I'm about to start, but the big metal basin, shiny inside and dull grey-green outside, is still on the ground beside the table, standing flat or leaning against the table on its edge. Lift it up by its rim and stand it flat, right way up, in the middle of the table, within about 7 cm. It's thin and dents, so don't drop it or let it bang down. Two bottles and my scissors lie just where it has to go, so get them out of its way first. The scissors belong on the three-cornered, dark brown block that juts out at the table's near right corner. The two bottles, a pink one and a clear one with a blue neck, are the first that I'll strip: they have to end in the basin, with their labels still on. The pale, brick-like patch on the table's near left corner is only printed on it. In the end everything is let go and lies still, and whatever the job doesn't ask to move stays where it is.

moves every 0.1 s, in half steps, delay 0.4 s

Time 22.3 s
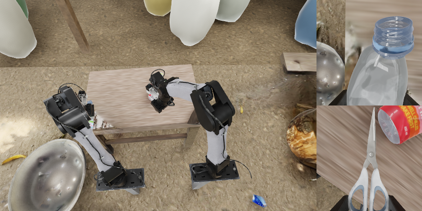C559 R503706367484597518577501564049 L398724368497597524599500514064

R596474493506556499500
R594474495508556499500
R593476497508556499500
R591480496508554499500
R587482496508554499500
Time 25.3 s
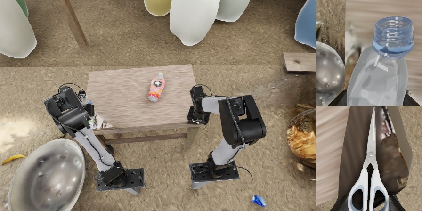C559 R552718355508598521594500465049 L398724368497597524599500514064

R499494510
R499496506
hold
hold
hold
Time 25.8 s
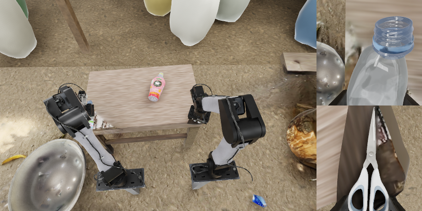C559 R553718356509597522593499464049 L398724368497597524599500514064

hold
R500500498500500500523 L502500500500500500523
R500500500500500500523 L500500500500500500523
R500500498500500500514 L500500500500500500513
hold
hold
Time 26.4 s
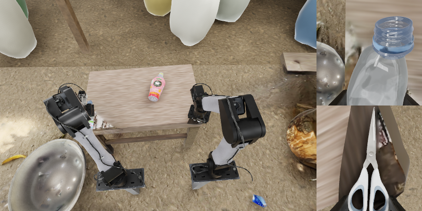C559 R553717357509597523593499464057 L398724368497597524599500514072

hold
R497456495 L497456492
R493412491 L494412483
R470382512502498500506 L463390459501502504500
R450376525502498500506 L432390436503504508500
R438414524494496499505 L425438417499506508500
R440450512488498498500 L437482413494510503500
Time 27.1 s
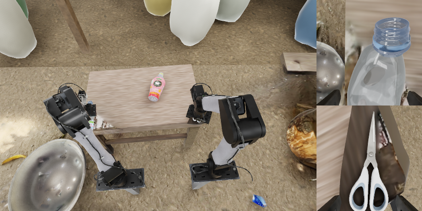C559 R553715358509597523593500464071 L398722367497597523599499514085

R449480505482500498500 L452506423494514501500
R465498493482502496500 L475508448496514499500
R459498504486502496500 L476516452498514502500
R449498515490500497500 L473526446500514502500
R436498527492498499500 L467536435499514504500
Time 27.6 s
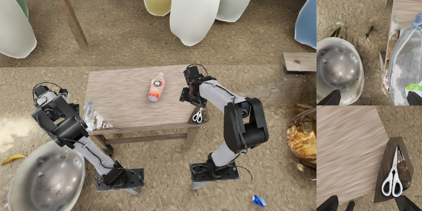C559 R541693370506595531594504467078 L381705354488596526598507517085

R449502515492500499500 L475536446500512502500
R451506516492500497506 L480544453501512504500
R449508517492500497506 L482554455503514506500
R436510527494498497500 L483570445503514506500
R449512515494500497500 L486558456503512505500
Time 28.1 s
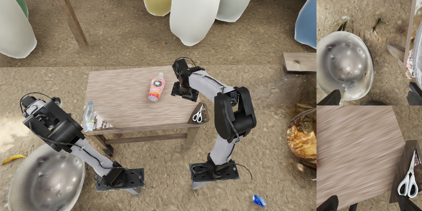C559 R531691377505595530595504469078 L372707342486596524598511514085

R449510517494500497500 L485562460505512507500
R447512519492500497500 L491574462505514507500
R435512529492498497500 L499592451503514505500
R447514515492498497500 L500582460502512502500
R450516511493498495506 L501584460502512502495
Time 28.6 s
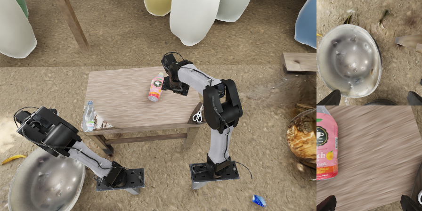C559 R521691384504595530595505471083 L367713332481595524598517511085

R450516513491500495506 L503586462503514505495
R436516526493498495500 L511598453503514505500
R450518513493500495500 L514586459504512503500
R453520508491498495500 L513584461503512505500
R450520509489498494500 L513582465505514507500
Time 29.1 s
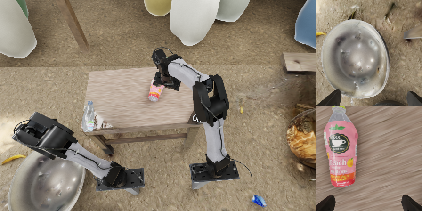C559 R509690394503595532596506473088 L365723323476594525597523507081

R438520524491498495500 L516594456505514509500
R450524509491498495500 L522582461503512505500
R476528483487500492500 L521580463503512505500
R499528465483500490500 L519578466505514509500
R502522472487502492500 L524590459505514509500
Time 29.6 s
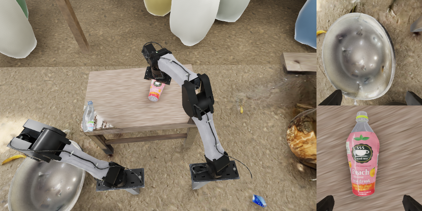C559 R497689404500594535596509475088 L364736313473593525596527504081

R499522478491502493500 L531580464503512505500
R499524480491500495500 L531576466505512507500
R497524481491500495500 L526574469507514511500
R497524481493500495500 L532586460505514511500
R496518485495500495500 L537574467505512505500
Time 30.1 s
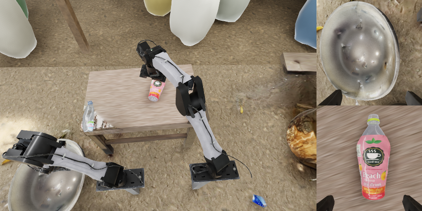C559 R494690405501594533597508475088 L366750302469592524595531501081

R499506492 L536570473505512507500
R503504496 L534570474505514511500
R504504499 L541584467505514511500
R504502501 L542572473505512507500
R504502501 L535568479505512509495
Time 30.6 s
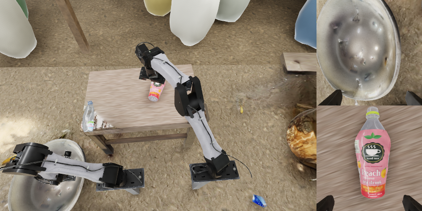C559 R493692403503595530597505475088 L367761294464590525593537498081

R504502501 L525566483504514515495
L525578479504514515500
L529568482505510511500
L523558491505510509500
L516548502505512509500
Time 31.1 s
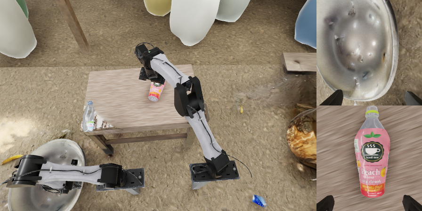C559 R493692402504595530597504475088 L370774287460588526590542495077

L515550506507510507500
L527548506508508503500
L533544507506508501500
L535538509506508499500
L533534511506508499500
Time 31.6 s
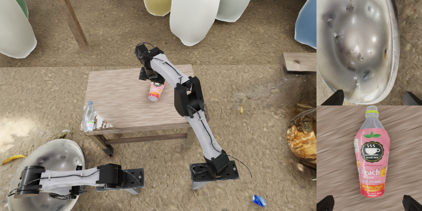C559 R493692402504595530597504475088 L370785282455585526587548493077

L533534511506506499500
L535534511506506499500
L539536511506506499500
L539530511508506497500
L537524511508506497500
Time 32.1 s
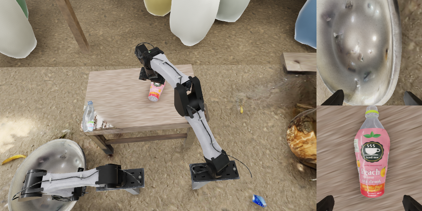C559 R493692402504595530597504475088 L369789280453585526586550492077

L535518513506506497500
L536518515506504497500
L538518515507504495500
L538518515507504495500
L536516515507504495500
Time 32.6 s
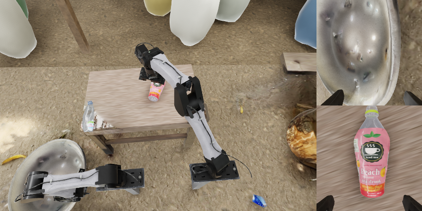C559 R493693402504595530597504475088 L369792280452584526585551491077

L525508509505504497500
L511502506
L506498501
L506500499
L506500499
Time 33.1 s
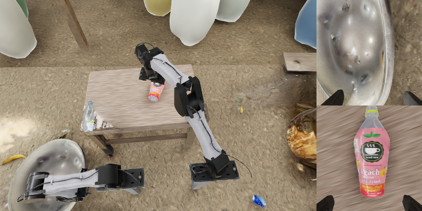C559 R493693402504595530597504475088 L372794281453584529586551491077

L504500499
hold
hold
hold
hold
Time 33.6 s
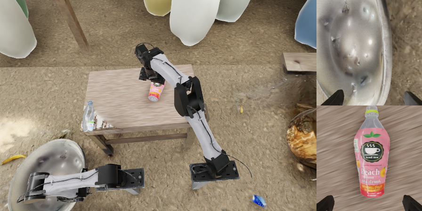C559 R493693402504595530597504475088 L373794282453583530585551491077

R503528508494500499500
R507556519490500497500
R505554519490500497500
R507556521492498497500
R507546521496498499500
R501520520
R499526524503498505500
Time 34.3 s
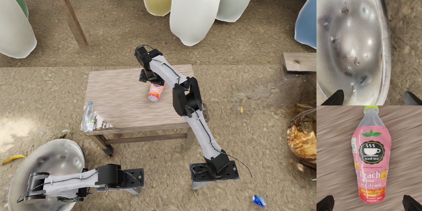C559 R493699403506596527597501474088 L373794282454583530586551491077

R494526527505498507500
R494528527505498507500
R495536524505498507500
R495536520503498506500
R494530517503498506500
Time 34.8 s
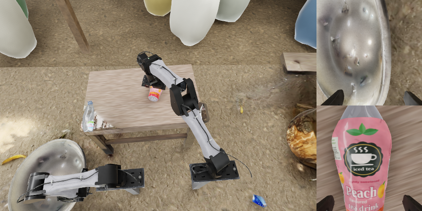C559 R496711405510597521596496474088 L373794282454583530586551491077

R491520521505498509500
R491514519505496507500
R494514517505496507500
R494514517503498506500
R494518515503498506500
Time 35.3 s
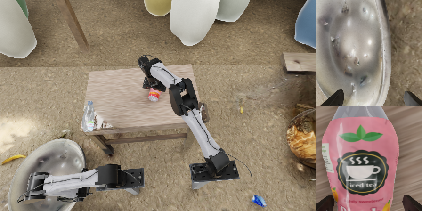C559 R496718406510597521596496474088 L373794282454583530586551491077

R494514517503498506500
R492504517505498507500
R494500515505498507500
R494498513503498506500
R494496511503498506500
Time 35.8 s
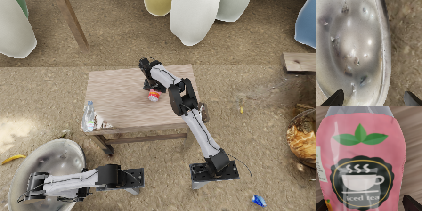C559 R497721406510597521596495474088 L373794282454583530586551491077

R492492513503498506500
R492492513503498506500
R494492511503498506500
R492492511503498506500
R493494507
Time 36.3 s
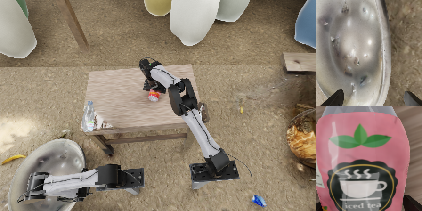C559 R497723407510597522596496474088 L373794282454583530586551491077

R494494503
R496494501
R498494500
R500494500
R500494500
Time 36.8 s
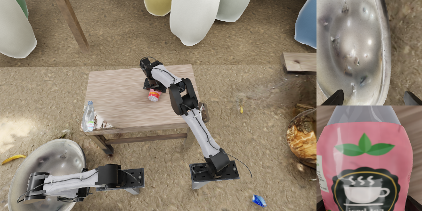C559 R496723408507597523597499475088 L373794282454583530586551491077

R500494500
R500494500
R500494500
R500494500
R500494500
R500496500
R500496500
R500494500
R500496500
R500496500
R500496500
R500496500500500500495
R500496500500500500495
R500496500500500500493
R500496500500500500493
R500496502502500500493
R498496502502500500493
R500496502502500500493
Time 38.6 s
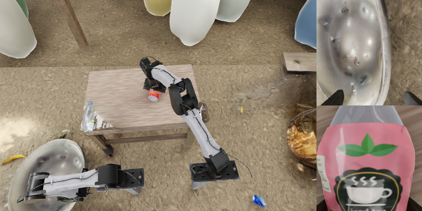C559 R496723408507597523597499475082 L373794282454583530586551491077

R500496500500500500493
R500496500500500500493
R500498500500500500493
R500500500500500500493
R500500500500500500493
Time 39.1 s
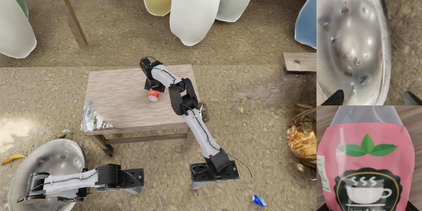C559 R496722408507597523597499475071 L373794282454583530586551491077

R500502500500500500493
R500502500500500500493
R500504500500500500495
R500504500500500500507
hold
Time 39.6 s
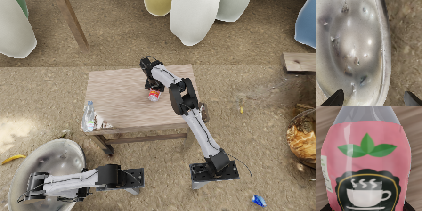C559 R496722408507597523597499475066 L373794282454583530586551491077

hold
hold
hold
hold
R500480500 L496530501
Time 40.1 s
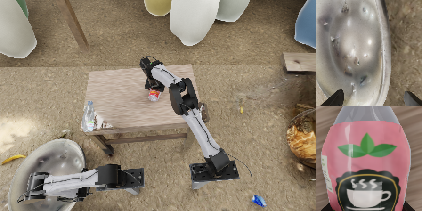C559 R496722408507597523597499475065 L373794282454583530586551491077

R500456500 L494560503
R500450500 L497566504
R514428500 L511576508
R531418492502500498500 L520578513501500490500
R546406486 L514582516501500492500
R560396488 L507578519501498492500
R568400491506500499500 L511574526503500492500
R575414486 L512572530503500490500
R579430485 L512570530503498490500
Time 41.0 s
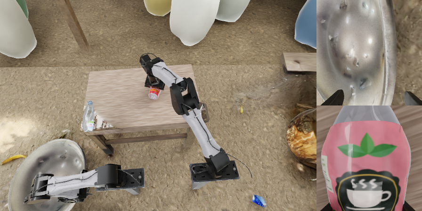C559 R497715408506597524597500475065 L368803281452583529584553491077

R578436491506496499500 L512568528504498488500
R580440491506496499500 L512568528503498490500
R579444495510496499500 L517562525503498490500
R579446501512496502500 L523558523503498490500
R579452499512496502500 L527554522504498488500
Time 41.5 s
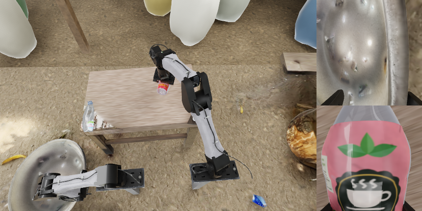C559 R513699404508597524597499474065 L363813283451582529584554490077

R552464505510496501500 L530546518503498490500
R550466505510494503500 L530536516501498490500
R554466503510494503500 L534532515501498492500
R570462493508494503500 L532530515501500492500
R552462503510496503500 L530528514503500492500
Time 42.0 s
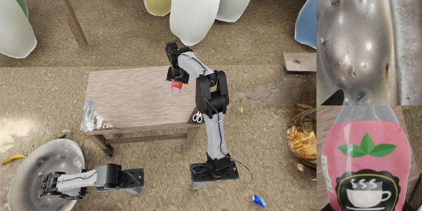C559 R530692401509596526596497474065 L360819285451582529584553490077

R554460505512496504500 L530528514503500492500
R556464502510494503500 L529524512503500494500
R568464493508494503500 L519516509
R551466499510496503500 L506504503
R554462501510496501500 L492496501
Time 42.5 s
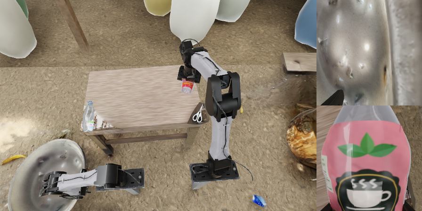C559 R543688400509596528597498474065 L362821286453583529585551491077

R557464500510494501500 L490494501
R567464495510494501500 L490494501
R553468499510494503500 L492496499
R554464501510494503500 L492496499
R556464502510492503500 L492496499
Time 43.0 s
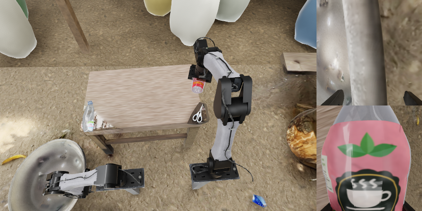C559 R555685397509595529597498475065 L365823287455584529587549491077

R563464497510492501500 L496496499
R551468497508494501500 L496496499
R540468500508494501500 L496496499
R532472502508494501500 L496496499
R530472500508494503500 L496496499
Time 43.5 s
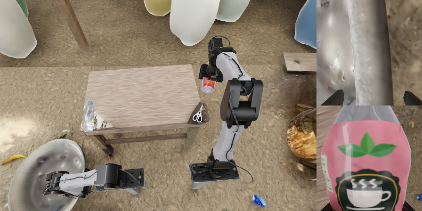C559 R569681395509595531597499475065 L365823287455584529587549491077

R530470500508496503500 L498498500
R526470502508496503500 L496496499
R516474502508496503500 L498498500
R512474504508496503500 L496496499
R512472502508496503500 L498498500
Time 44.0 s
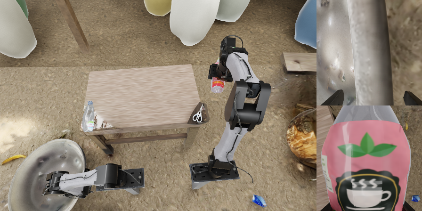C559 R578679394510594533597498476065 L365823287455584529587549491077

R514472502508496501500 L498498500
R516472502508496501500
R508476503506498503500
R503478505506498503500
R499478506506498503500
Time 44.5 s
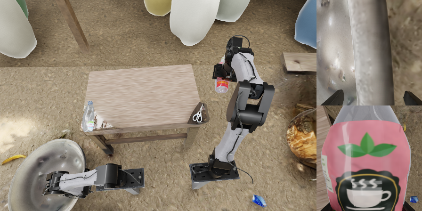C559 R582678393509594533597499477065 L364823287455584529586550491077

R497478506506498503500
R497478506506498503500
R497478506506498503500
R499478506506498503500
R501478506
R501482504
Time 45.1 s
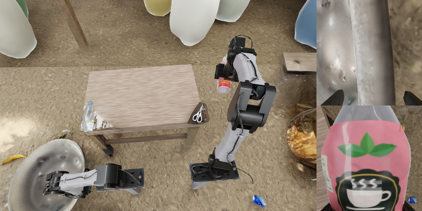C559 R584678393509594534597499477065 L364823287455584530586550491077

R500492502
hold
hold
hold
hold
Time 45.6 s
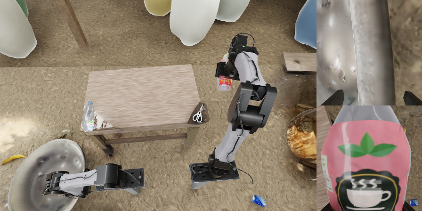C559 R583675394508593537598501478065 L364823287455584530586550491077

L500498500500500500460
L500500500500500500460
L498498500500500500460
L496498499500500500462
L498498500500500500472
L494496501500500502488
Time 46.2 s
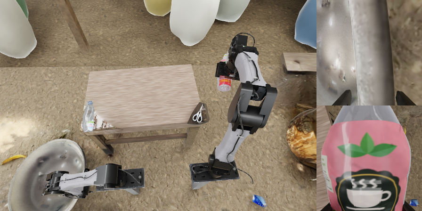C559 R583675393507593536598501478065 L365823287455584530586550491048

L492496501499500504488
L492496501499500504488
L492496499
L492496499
L492496499
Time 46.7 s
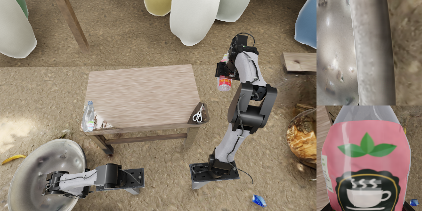C559 R583675393507593536598501478065 L365823287456585530587548492013

L492496499
L492496499
L492496499
L492496499
L494496499
L494496499
L494496499
L494496499
L494496499
L494478499
L492460501
L486428502499502504490
L465402507501504506490
L443370518503510506490
L421346532507514511490
L409372532508514517490
L393358546511518524490
L385386543512518532490
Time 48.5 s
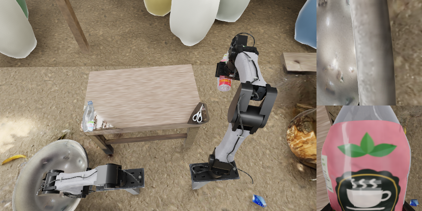C559 R583675393507593536598501478065 L374815286464589527592539492013

L382400538513516536490
L374420535514514542490
L373426531514514544490
L373426531514514544490
L373426531514514544490
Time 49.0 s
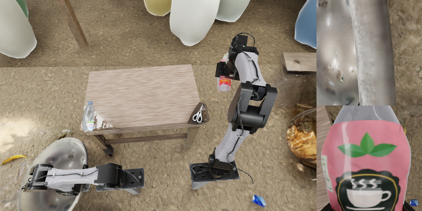C559 R583675393507593536598501478065 L377803288477593527596527490013

L375428531514514544490
L371386543514518542490
L379394540513516540490
L394368548513520534490
L414358553514522528490
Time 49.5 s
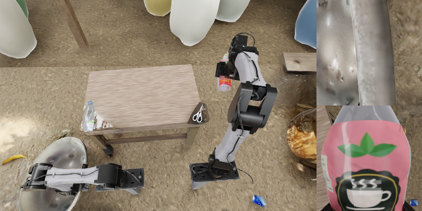C559 R583675393507593536598501478065 L377801288477593527596526490013

L448348555514522516490
L469350560513524508490
L483356564514524504490
L491360567514524502490
L497358568516524502490
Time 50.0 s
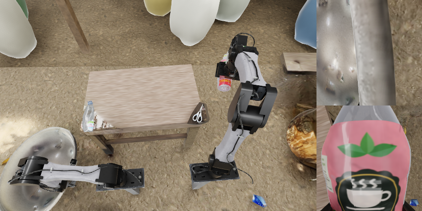C559 R583675393507593536598501478065 L361781294469589533591538484013

L497354568516524504490
L491394551515518506490
L485436534515514510490
L481470520513508512490
L483486510509506509490
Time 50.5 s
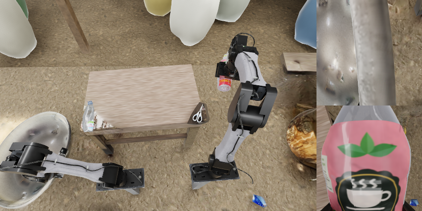C559 R583675393507593536598501478065 L359751305477589540590535475013

L481488507509504509490
L477486509509504511490
L472486510508504513490
L472484512508504515490
L472484512508504515490
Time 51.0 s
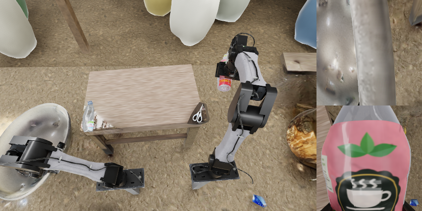C559 R583675393507593536598501478065 L360745309480588543590534472013

L472486512508504515490
L472486510506504515490
L471488506504502515490
L469488504504500515490
L469490502502500514490
L469490502502500514490
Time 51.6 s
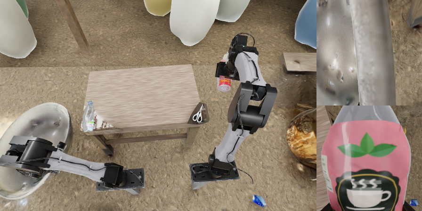C559 R583675393507593536598501478065 L361745309481587545589534471013

L469490502502500514490
L469490502502500514490
L469490504502500514490
L471490504502500514490
L471490506502500514490
L471490506502500514490
L472448528504506517490
L473406553505510519490
L476368573505516521490
L474378569507514523490
L473368579509516525490
L479364580511516526490
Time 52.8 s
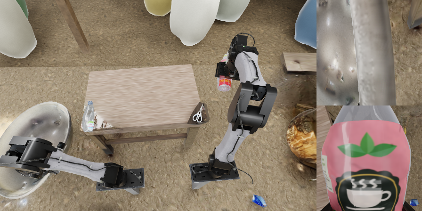C559 R583675393507593536598501478065 L361743310481587546589534471013

L489354579507516521490
L499346581507516519490
L504342585507516519490
L510342588509518521490
L516340591509518521490
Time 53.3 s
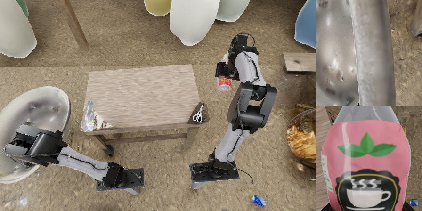C559 R583675393507593536598501478065 L361722323480584551582542462013

L530344589509520521490
L540346588509520521490
L559356585509522521490
L572366581507524519490
L569388568507520519490
